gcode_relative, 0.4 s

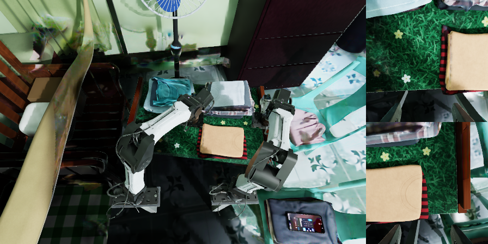R 287 -352 219, 29 -5 -95, -18 -98 -1, 56. L 308 -37 213, 28 -4 -96, -16 -99 -1, 56. Camera -139 17 1029, 48 -2 -88, -3 -100 0

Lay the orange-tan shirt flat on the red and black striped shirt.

T1 G91 G1 X0.5 Y-0.3 Z0.0 A-0.1 B-0.1 C-0.2 S56.6
T2 G91 G1 X-0.3 Y-0.4 Z0.5 A-0.2 B-0.1 C0.0 S57.0
